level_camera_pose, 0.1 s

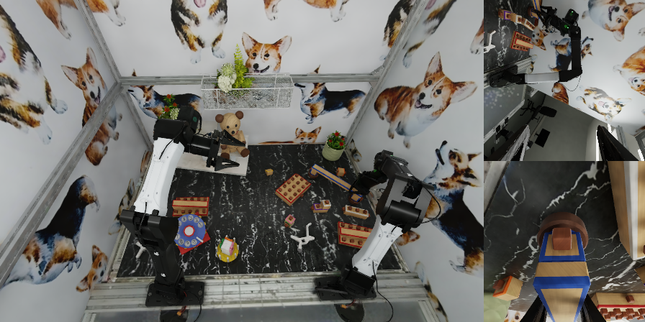R 517 819 532, -21 96 20, -69 0 -73, 31. L -13 465 430, 96 26 -7, 26 -90 34, 67. Camera 884, 0 76 65, 100 0 0
R629705383479596520431500427031 L497616357596526493526410534067

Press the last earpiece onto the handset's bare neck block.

R629705383478596520432500427000 L497616357596526493527410534068
